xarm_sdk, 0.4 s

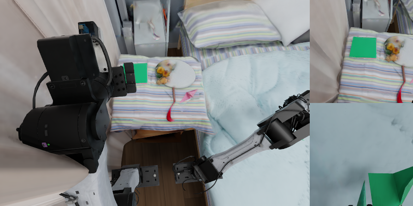R 175 -653 212, -21 -49 -84, -94 -12 31, 15. L 268 139 667, 76 0 -65, 0 -100 0, 95. Camera 28 37 1008, 38 -2 -92, -10 -100 -2
right.set_servo_cartesian([175.2, -653.1, 211.8, 159.8, -26.0, -73.5])
right.set_gripper_position(130)
left.set_servo_cartesian([268.1, 138.7, 667.2, -179.8, -49.7, -0.4])
left.set_gripper_position(850)

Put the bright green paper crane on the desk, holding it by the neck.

right.set_servo_cartesian([210.8, -625.0, 262.5, 160.3, -28.1, -69.4])
right.set_gripper_position(121)
left.set_servo_cartesian([268.1, 138.7, 667.1, -179.8, -49.6, -0.4])
